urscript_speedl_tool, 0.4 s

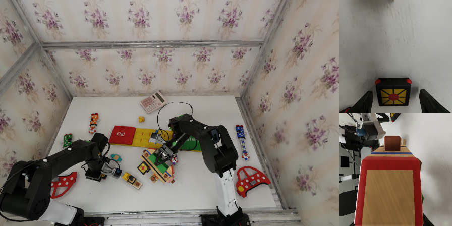R -42 781 364, -66 52 -54, 23 83 51, 52. L -318 859 340, -1 100 -1, -24 -2 -97, 65. Camera 878, 1 76 65, 100 -1 0

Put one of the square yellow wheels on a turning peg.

speedl(in_tool([0.000, 0.000, 0.000, 0.00, 0.00, 0.00]), a=5) # right
rq_move(226) # right
speedl(in_tool([0.000, 0.000, 0.006, 0.00, 0.00, 0.00]), a=5) # left
rq_move(76) # left
